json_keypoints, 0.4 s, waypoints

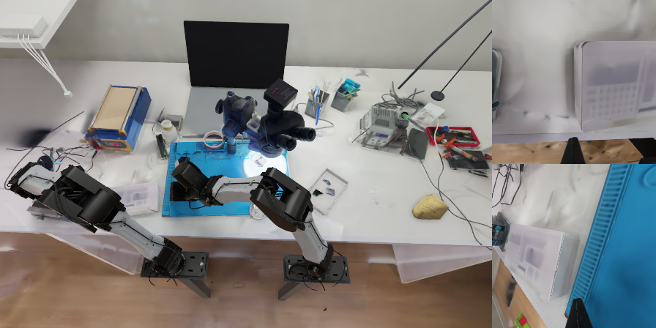R 231 263 70, 24 70 -67, 34 -71 -62, 0. L 165 525 82, 16 -17 -97, 16 -97 19, 0. Camera -171 4 928, 52 1 -85, 3 -100 1
{"right": {"points": [201.6, 179.0, 150.0, 227.3, 270.3, 75.8, 234.1, 256.1, 63.4]}, "left": {"points": [146.6, 544.7, 198.5, 167.1, 515.1, 83.6, 163.8, 534.4, 79.8]}}

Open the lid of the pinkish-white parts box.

{"right": {"points": [200.1, 191.6, 127.7, 222.0, 290.3, 62.2, 228.9, 277.5, 48.3]}, "left": {"points": [146.6, 544.7, 198.5, 167.4, 515.0, 83.7, 164.1, 534.3, 79.8]}}
